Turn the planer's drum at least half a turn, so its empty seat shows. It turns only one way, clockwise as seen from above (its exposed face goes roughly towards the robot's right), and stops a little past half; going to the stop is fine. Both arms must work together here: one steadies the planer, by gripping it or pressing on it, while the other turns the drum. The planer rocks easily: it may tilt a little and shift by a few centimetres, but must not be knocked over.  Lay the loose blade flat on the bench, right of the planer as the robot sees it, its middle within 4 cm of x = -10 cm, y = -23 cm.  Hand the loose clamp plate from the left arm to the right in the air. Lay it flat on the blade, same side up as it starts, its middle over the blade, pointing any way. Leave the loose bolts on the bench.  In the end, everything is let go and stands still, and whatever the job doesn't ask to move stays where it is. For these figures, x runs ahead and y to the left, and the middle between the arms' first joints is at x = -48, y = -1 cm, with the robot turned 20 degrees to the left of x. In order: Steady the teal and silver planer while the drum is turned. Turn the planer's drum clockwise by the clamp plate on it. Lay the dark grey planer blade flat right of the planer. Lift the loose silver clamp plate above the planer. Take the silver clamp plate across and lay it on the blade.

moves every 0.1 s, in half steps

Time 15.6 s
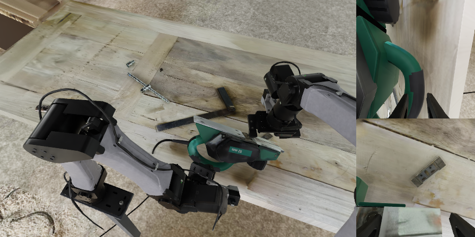C554 R567655346500599513600500497092 L524668323546561565480578441027

R496516476487496501500 L493512505
R495516474487496501500 L493512505
R493516475487496501500 L493512503
R494514476487496501500 L493512503
R494514476487496501500 L493512505
